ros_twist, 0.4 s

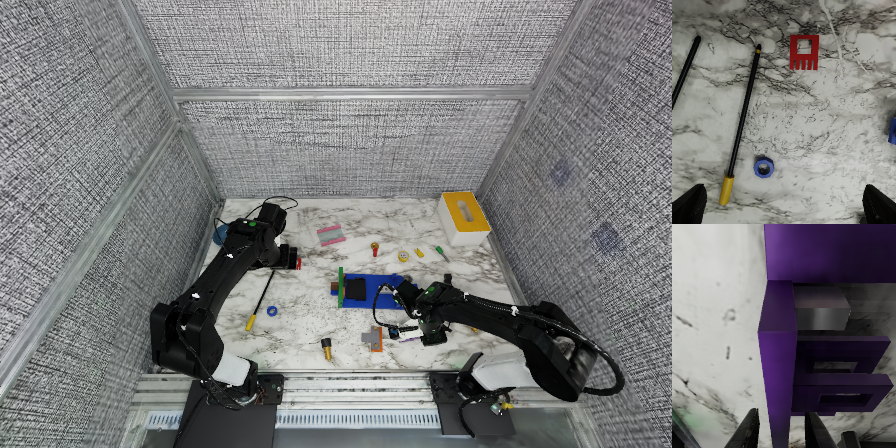R 141 -225 36, 3 -25 -97, 99 10 0, 29. L 300 236 180, 26 1 -97, 1 -100 -1, 93. Camera -138 52 897, 64 0 -77, 0 -100 -1

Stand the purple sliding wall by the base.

right_twist: {linear: {x: 0.001, y: 0.001, z: 0.000}, angular: {x: 0.01, y: 0.00, z: 0.00}}
right_gripper: {position: 0.000}
left_twist: {linear: {x: 0.000, y: 0.000, z: 0.000}, angular: {x: 0.00, y: 0.00, z: 0.00}}
left_gripper: {position: 0.094}
